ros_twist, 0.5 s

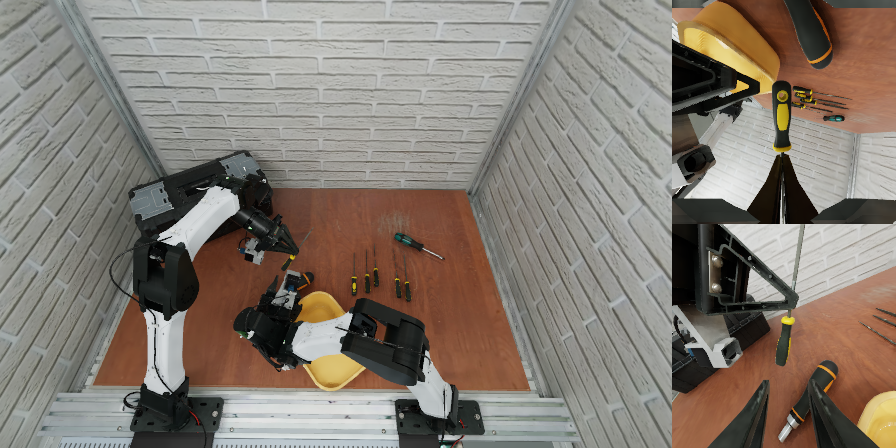R 291 76 120, 98 -2 -20, -9 -93 -37, 39. L 351 50 181, -28 -75 -60, 95 -11 -30, 3. Camera -112 -55 888, 62 -1 -79, 1 -100 1

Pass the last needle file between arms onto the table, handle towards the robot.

right_twist: {linear: {x: 0.047, y: -0.004, z: -0.001}, angular: {x: -0.01, y: 0.00, z: 0.01}}
right_gripper: {position: 0.040}
left_twist: {linear: {x: 0.002, y: 0.001, z: -0.001}, angular: {x: 0.00, y: 0.00, z: 0.00}}
left_gripper: {position: 0.000}
